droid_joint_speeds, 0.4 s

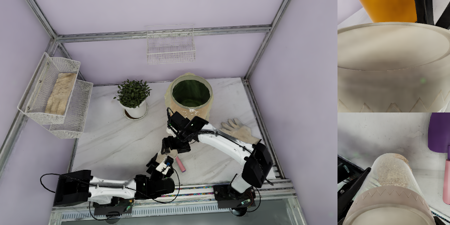R joints 47 93 79 -60 -28 39, 177 7 161, -19 49 -85, 15 -84 -52, 79. L joints -86 76 29 -6 -57 -23, 157 46 105, 86 -28 -43, -45 -81 -37, 77. Camera -90 11 983, 51 -1 -86, -5 -100 -2

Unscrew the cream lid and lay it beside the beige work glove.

[-0.05, -0.01, 0.10, -0.15, -0.02, -0.21, 0.61, 0.00, 0.00, 0.00, 0.00, 0.00, -0.01, 0.63]
